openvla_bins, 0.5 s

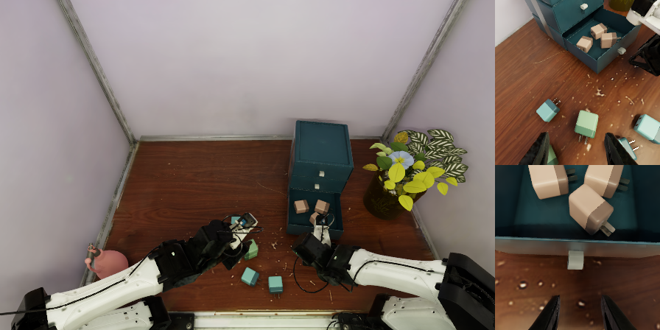R 223 265 869, 11 1 99, 99 6 -11, 38. L -16 201 756, 53 -8 84, 66 67 -35, 51. Camera 893, 0 -63 -78

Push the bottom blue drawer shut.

128 128 127 128 128 128 97 128 128 128 128 128 128 131
